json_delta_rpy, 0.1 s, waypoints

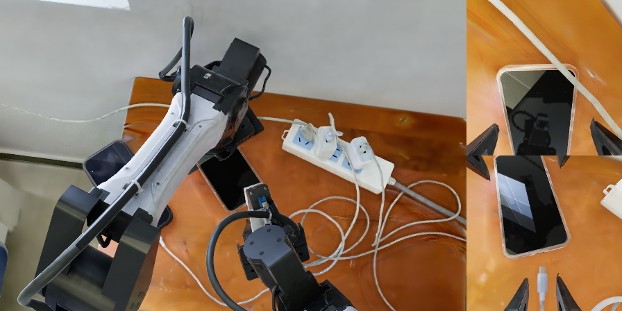R 299 12 19, 63 31 -72, 45 -89 1, 26. L 417 98 37, 9 4 -100, 64 -77 2, 92. Camera 165 35 846, 28 4 -96, 13 -99 0

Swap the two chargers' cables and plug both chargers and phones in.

{"right": {"position": {"x": -0.4, "y": 0.9, "z": -3.0}, "rotation": {"roll": 0.0, "pitch": 0.4, "yaw": -0.2}}, "left": {"position": {"x": -8.9, "y": -2.6, "z": -19.8}, "rotation": {"roll": 0.1, "pitch": 2.4, "yaw": 0.2}}}
